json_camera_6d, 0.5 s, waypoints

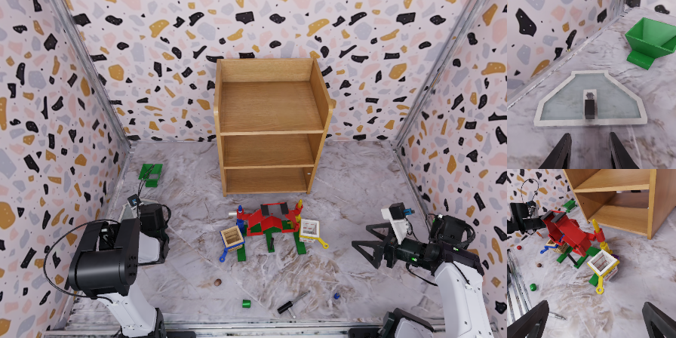R 294 179 763, -75 -17 64, 66 -28 70, 89. L -368 164 954, -55 -21 81, 78 -47 42, 34. Camera 883, 2 -64 -77
{"right": {"position": [0.294, 0.179, 0.763], "rotation": [-0.061, -0.945, -0.322, 0.659, -0.280, 0.698], "gripper": 0.089}, "left": {"position": [-0.368, 0.164, 0.954], "rotation": [-0.292, -0.859, -0.420, 0.779, -0.469, 0.416], "gripper": 0.034}}

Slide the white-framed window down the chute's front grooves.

{"right": {"position": [0.294, 0.179, 0.764], "rotation": [-0.063, -0.945, -0.320, 0.661, -0.279, 0.696], "gripper": 0.090}, "left": {"position": [-0.392, 0.156, 0.991], "rotation": [-0.302, -0.857, -0.418, 0.777, -0.475, 0.413], "gripper": 0.034}}
